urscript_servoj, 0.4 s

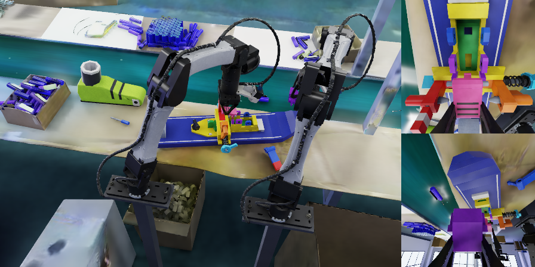R joints -14 111 106 -88 -28 81, 361 -230 181, 8 47 -88, -99 11 -3, 34. L joints -38 117 105 -80 -2 38, 305 -11 116, -1 5 -100, -97 -24 0, 33. Camera -579 -89 970, 66 12 -74, 19 -98 0
servoj([-0.2454, 1.9358, 1.8528, -1.5349, -0.4918, 1.4103]) # right
rq_move(163) # right
servoj([-0.6617, 2.0444, 1.8384, -1.4029, -0.0306, 0.6696]) # left
rq_move(166) # left

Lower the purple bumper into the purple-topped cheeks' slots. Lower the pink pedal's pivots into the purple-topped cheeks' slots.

servoj([-0.2419, 1.9374, 1.8630, -1.5608, -0.4959, 1.4147]) # right
rq_move(255) # right
servoj([-0.6617, 2.0444, 1.8382, -1.4011, -0.0331, 0.6696]) # left
rq_move(255) # left
